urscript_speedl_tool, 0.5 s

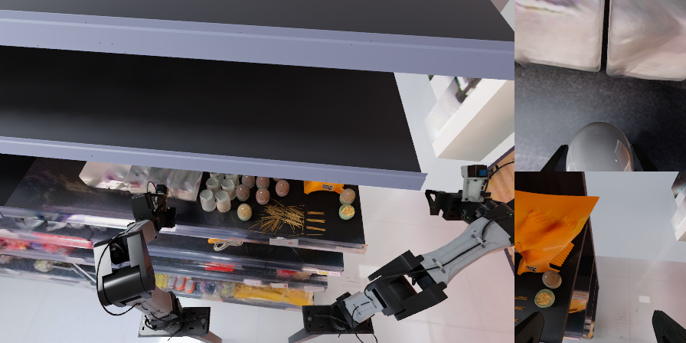R 527 668 380, -2 56 83, 100 3 1, 92. L -327 948 452, 2 79 61, 100 1 -4, 51. Camera 981, 1 83 56, 100 -1 0

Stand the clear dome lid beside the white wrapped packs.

speedl(in_tool([0.000, 0.000, 0.000, 0.00, 0.00, 0.00]), a=5) # right
rq_move(0) # right
speedl(in_tool([0.002, 0.000, -0.002, 0.01, 0.02, 0.01]), a=5) # left
rq_move(122) # left
